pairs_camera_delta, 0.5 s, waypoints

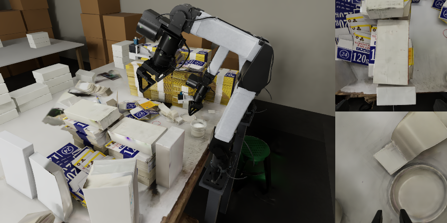R 135 8 1243, -37 81 46, -4 -51 86, 21. L -58 -95 712, -40 64 66, 49 -46 74, 95. Camera 715, 0 -86 -51

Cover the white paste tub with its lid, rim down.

R: position x=-2 y=+52 z=+30 rotation rx=-0.1 ry=+0.3 rz=+0.2 grip=+1
